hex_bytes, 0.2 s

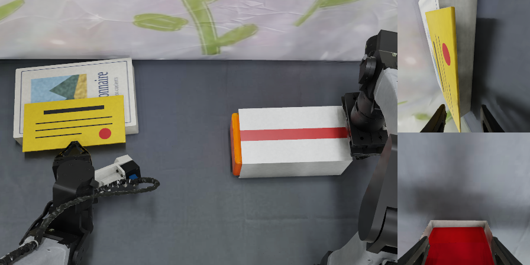R 299 881 359, 8 100 -1, 4 -1 -100, 74. L -233 901 330, -18 52 84, 4 85 -52, 42. Camera 954, 0 92 39, 100 0 0

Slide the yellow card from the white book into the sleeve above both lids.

8008008008008008003307FA80480480280780B8A5
